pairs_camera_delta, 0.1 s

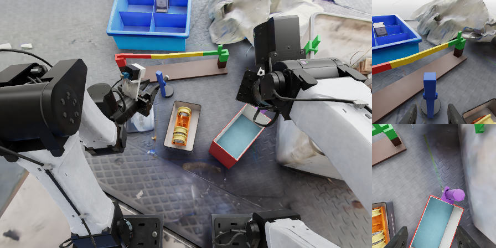R 178 -74 492, 19 -10 98, 94 31 -15, 55. L -105 -119 616, 53 -65 55, 84 49 -23, 36. Camera 659, 0 -39 -92

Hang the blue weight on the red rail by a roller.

R: position x=-3 y=-15 z=+2 rotation rx=+0.0 ry=-1.9 rz=-1.9 grip=+1 | L: position x=-3 y=+0 z=+1 rotation rx=+1.5 ry=+0.2 rz=+0.4 grip=+1
